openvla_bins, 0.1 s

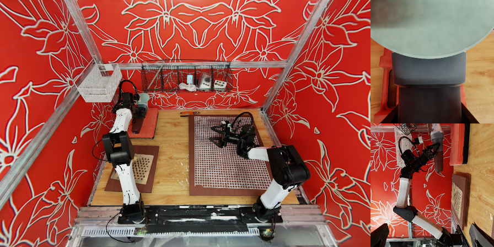R 150 60 835, -97 -17 18, 2 68 73, 90. L -299 -64 1006, 8 3 100, 100 2 -8, 57. Camera 872, -1 -65 -76

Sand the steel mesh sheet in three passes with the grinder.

128 128 128 128 128 128 238 128 128 128 128 128 128 45
